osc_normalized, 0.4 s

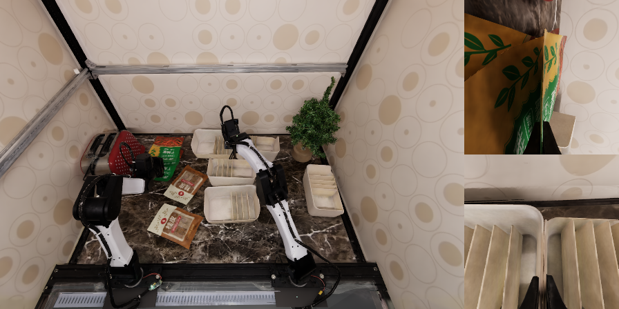R 605 -78 96, 69 -5 -72, -5 -100 3, 9. L 502 300 73, 88 -2 -47, 47 0 88, 3. Camera -123 -58 889, 63 0 -78, 0 -100 0

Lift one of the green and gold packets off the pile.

[0.030, 0.092, 0.030, 0.021, -0.043, 0.003, 0.88, -0.001, 0.009, 0.129, -0.006, 0.013, 0.008, 1.00]
